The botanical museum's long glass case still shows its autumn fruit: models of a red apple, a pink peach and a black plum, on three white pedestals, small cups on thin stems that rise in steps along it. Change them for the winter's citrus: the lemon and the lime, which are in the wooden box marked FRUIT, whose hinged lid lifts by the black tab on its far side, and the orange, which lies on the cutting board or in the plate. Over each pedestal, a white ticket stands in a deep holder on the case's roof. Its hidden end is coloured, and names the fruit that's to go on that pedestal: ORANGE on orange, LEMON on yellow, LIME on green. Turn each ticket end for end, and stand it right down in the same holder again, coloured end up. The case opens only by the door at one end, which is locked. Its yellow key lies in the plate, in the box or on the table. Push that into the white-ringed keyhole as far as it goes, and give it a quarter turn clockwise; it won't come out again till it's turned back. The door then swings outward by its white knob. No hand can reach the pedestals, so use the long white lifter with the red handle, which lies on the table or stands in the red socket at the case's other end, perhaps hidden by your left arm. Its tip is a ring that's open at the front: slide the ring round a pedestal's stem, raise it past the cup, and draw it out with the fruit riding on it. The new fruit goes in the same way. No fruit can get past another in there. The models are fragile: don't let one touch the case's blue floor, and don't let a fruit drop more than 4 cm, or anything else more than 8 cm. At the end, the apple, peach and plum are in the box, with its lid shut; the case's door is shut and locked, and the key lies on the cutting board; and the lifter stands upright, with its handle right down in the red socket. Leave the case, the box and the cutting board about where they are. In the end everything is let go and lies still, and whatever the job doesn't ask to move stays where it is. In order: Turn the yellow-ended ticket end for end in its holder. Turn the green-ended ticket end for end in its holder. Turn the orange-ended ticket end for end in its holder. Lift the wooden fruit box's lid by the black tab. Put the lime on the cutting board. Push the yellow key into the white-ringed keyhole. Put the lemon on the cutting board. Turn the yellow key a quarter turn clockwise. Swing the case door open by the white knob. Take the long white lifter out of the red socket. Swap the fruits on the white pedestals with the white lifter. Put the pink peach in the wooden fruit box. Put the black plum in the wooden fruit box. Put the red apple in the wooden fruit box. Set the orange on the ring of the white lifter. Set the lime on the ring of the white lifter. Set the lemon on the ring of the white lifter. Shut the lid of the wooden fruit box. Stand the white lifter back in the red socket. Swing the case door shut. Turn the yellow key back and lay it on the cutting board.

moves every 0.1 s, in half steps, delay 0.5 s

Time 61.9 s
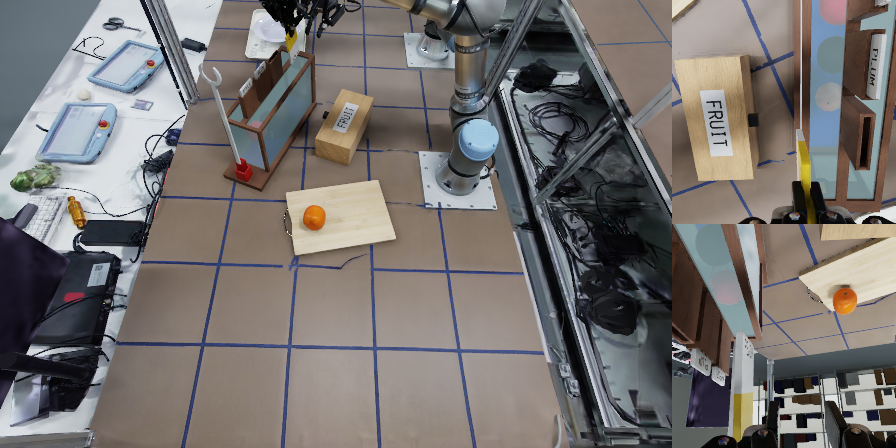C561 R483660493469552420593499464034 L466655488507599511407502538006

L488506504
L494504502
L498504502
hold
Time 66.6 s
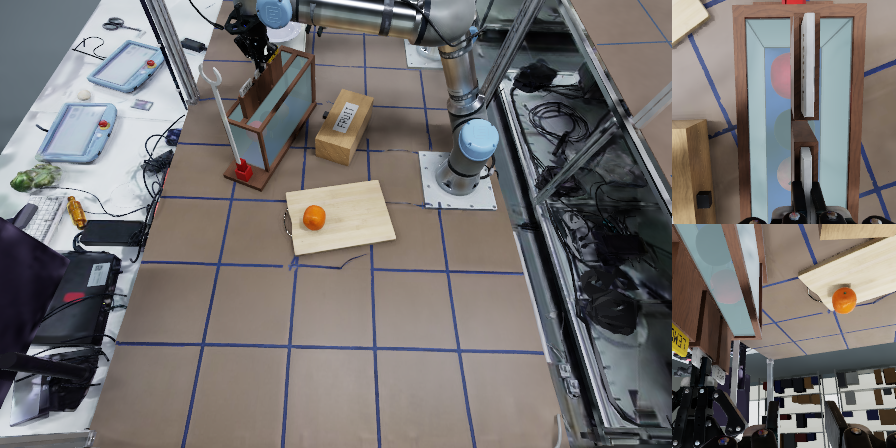C561 R484659493469552420593499464034 L444679476500600500407500537006

L494352498498500500494
L506374498504500498494
L520398499508500496493
L556440502522500491493
L584476504536500487493
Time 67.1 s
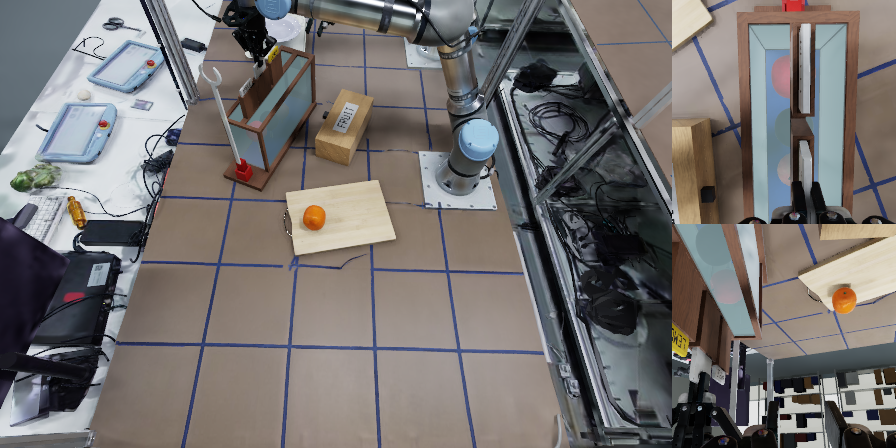C561 R484659493469552420593499464034 L444672476500600500407500537006

L624502507551500481493
L656518510565500476493
L660526510567500474493
L656528510565500476493
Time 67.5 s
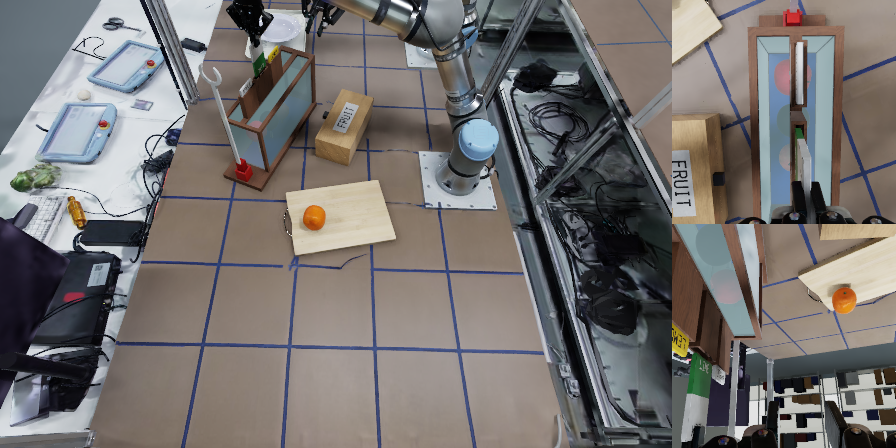C561 R484659493469552420593499464034 L444656476501600501407500537006

L624522509553500481493
L596516507542500485493
L562508506528500491493
L536504503516500496493
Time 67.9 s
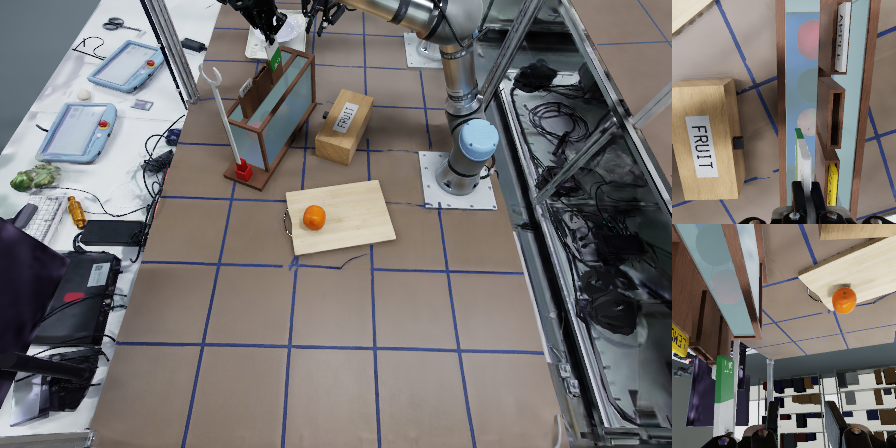C561 R484659493469552420593499464034 L457656476509598520407501537006

L520500501508500498493
L510498502
L504498500
hold
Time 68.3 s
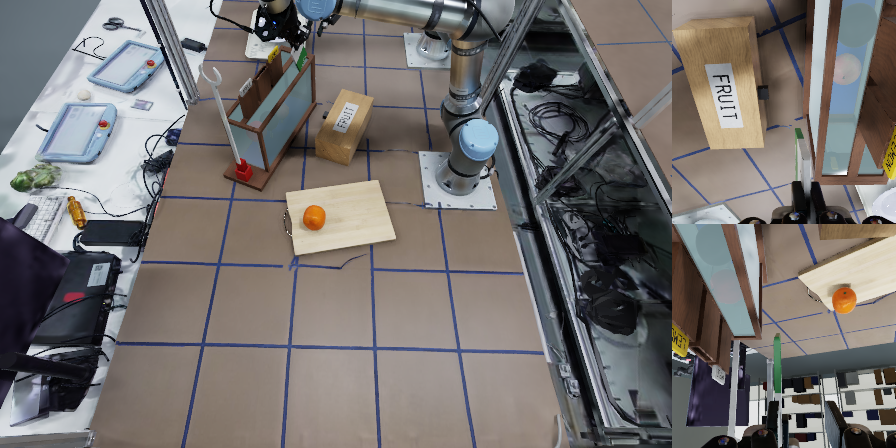C561 R484659493469552420593499464034 L473659477517589542407501537006

hold
hold
hold
hold
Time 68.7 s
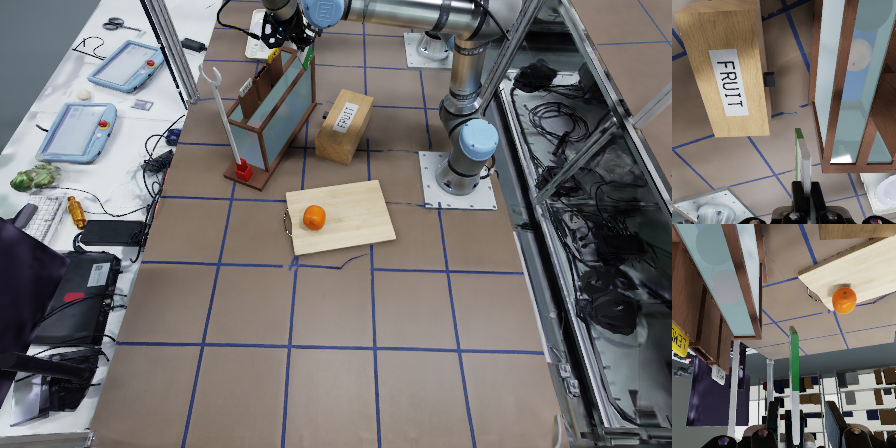C561 R484659493469552420593499464034 L476659477519587546407500537006

R494510486
R487520474500500502500
R477538451500502504500
R466552431502502506500
R468548433
R472542439
R481530457500500500466
R489520472500500500466
R494512484500500500466
